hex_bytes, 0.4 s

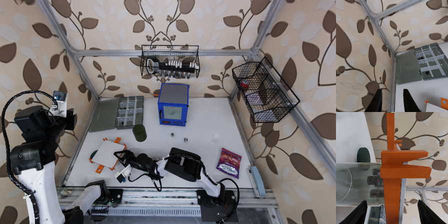R -291 781 309, -95 3 32, -2 -100 4, 72. L -424 452 377, -23 36 91, 92 38 8, 29. Camera 895, -1 78 63, 100 2 0

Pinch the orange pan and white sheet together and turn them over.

7FF8068037F97FF7F5AEE800800800800800800AF1
